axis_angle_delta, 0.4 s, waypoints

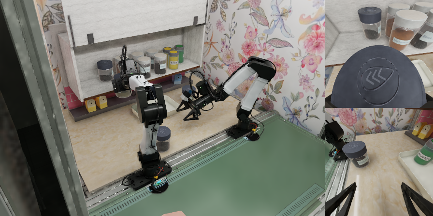R 188 -13 106, 21 88 -43, 97 -24 -2, 91. L 404 217 258, 85 -12 -52, -14 -99 0, 85. Camera -668 694 866, 69 -47 -54, -56 -83 0

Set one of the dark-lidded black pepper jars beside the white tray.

right position: -1.8 5.3 -0.2; rotation: 0.01 -0.03 1.00 26.9; gripper: 9.2
left position: 1.3 10.0 3.4; rotation: 0.06 -0.17 0.98 6.1; gripper: 6.5
